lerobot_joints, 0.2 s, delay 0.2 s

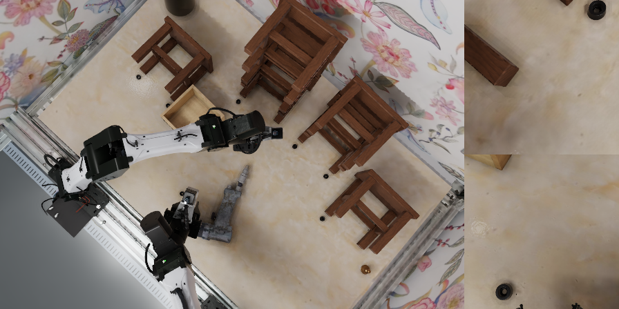R joints 72 92 48 -14 30 41, 194 12 60, 61 27 -74, 39 -92 -1, 33. L joints -32 129 101 -29 -2 19, 481 9 59, 49 -26 -83, -71 -67 -21, 14. Camera 277 -71 1146, 10 8 -99, 67 -74 0
{"right_j1.pos": 71.8, "right_j2.pos": 92.3, "right_j3.pos": 47.8, "right_j4.pos": -14.2, "right_j5.pos": 29.6, "right_j6.pos": 40.7, "right_grip.pos": 35, "left_j1.pos": -32.1, "left_j2.pos": 128.7, "left_j3.pos": 101.4, "left_j4.pos": -28.9, "left_j5.pos": -1.9, "left_j6.pos": 18.7, "left_grip.pos": 15}

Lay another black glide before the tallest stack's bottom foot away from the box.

{"right_j1.pos": 75.8, "right_j2.pos": 96.2, "right_j3.pos": 52.5, "right_j4.pos": -18.7, "right_j5.pos": 31.4, "right_j6.pos": 44.7, "right_grip.pos": 36, "left_j1.pos": -31.6, "left_j2.pos": 134.6, "left_j3.pos": 109.4, "left_j4.pos": -31.2, "left_j5.pos": -1.0, "left_j6.pos": 20.0, "left_grip.pos": 9}
